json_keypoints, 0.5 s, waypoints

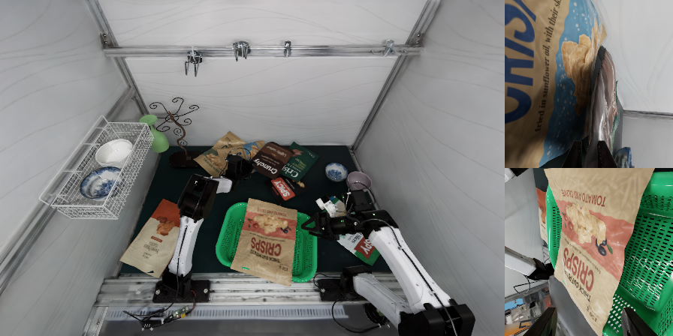R 162 -156 183, 14 78 -61, -3 -61 -79, 52. L 576 40 63, 77 -53 -36, 17 -38 91, 11. Camera -132 50 885, 64 -1 -77, -1 -100 0
{"right": {"points": [145.5, -249.3, 256.5, 163.4, -133.7, 211.6, 161.5, -177.6, 155.1]}, "left": {"points": [483.4, 103.5, 107.2, 578.4, 34.5, 77.7, 573.0, 46.3, 49.2]}}

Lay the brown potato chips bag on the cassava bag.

{"right": {"points": [145.4, -249.2, 256.5, 163.2, -133.3, 212.2, 161.4, -177.8, 154.7]}, "left": {"points": [465.3, 118.7, 171.1, 560.7, 48.2, 150.1, 560.5, 56.3, 131.8]}}
